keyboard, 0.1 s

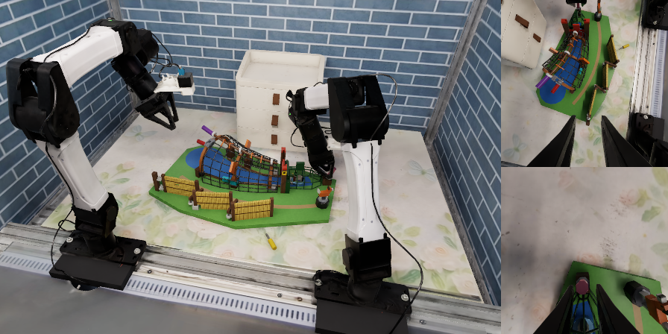R 230 640 801, 42 91 -4, -5 -2 -100, 31. L -200 454 773, 50 87 -3, -4 -1 -100, 36. Camera 704, 0 62 79, 100 0 0

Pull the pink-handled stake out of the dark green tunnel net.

R> x1
